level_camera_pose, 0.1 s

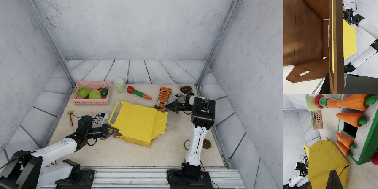R 185 797 584, -93 31 22, 29 95 -10, 0. L -146 736 364, 90 33 28, 37 -92 -10, 2. Camera 875, 0 75 66, 100 -1 0
R546699396407531522529595490000 L463684341590533528537408490002

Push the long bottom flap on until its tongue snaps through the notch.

R545695393407527523527596494000 L463684341590534529538408490000
